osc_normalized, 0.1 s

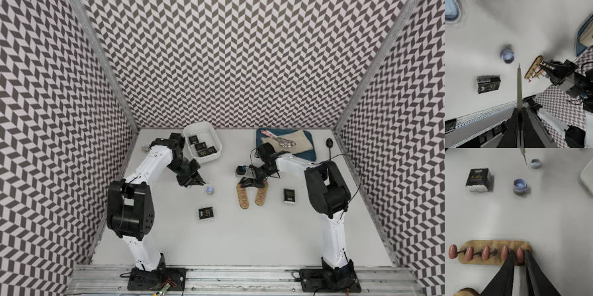R 370 -17 30, -12 69 -71, 99 15 -2, 18. L 319 157 137, -7 -60 -79, 53 -70 48, 8. Camera -105 64 884, 63 1 -78, 1 -100 -1

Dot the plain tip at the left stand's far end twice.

[0.000, 0.000, 0.000, 0.000, 0.000, 0.000, 0.63, 0.000, 0.000, 0.000, 0.000, 0.000, 0.000, 1.00]
